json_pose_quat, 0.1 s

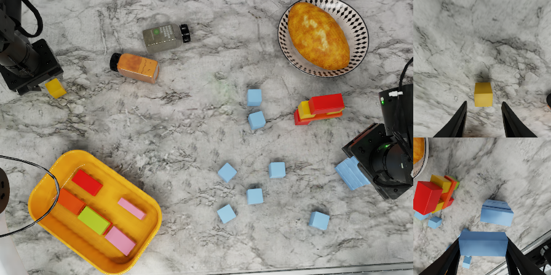R 252 -287 144, 20 -6 -98, -80 -58 -13, 58. L 480 322 52, 6 -1 -100, 47 -88 4, 49. Camera 152 -3 749, 25 -1 -97, -6 -100 0
{"right": {"position": [0.252, -0.287, 0.144], "rotation": [0.020, -0.883, 0.457, -0.104], "gripper": 0.058}, "left": {"position": [0.480, 0.322, 0.052], "rotation": [0.014, 0.969, 0.245, 0.027], "gripper": 0.049}}

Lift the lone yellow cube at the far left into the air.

{"right": {"position": [0.242, -0.300, 0.141], "rotation": [0.012, -0.859, 0.499, -0.115], "gripper": 0.017}, "left": {"rotation": [0.015, 0.969, 0.245, 0.028]}}
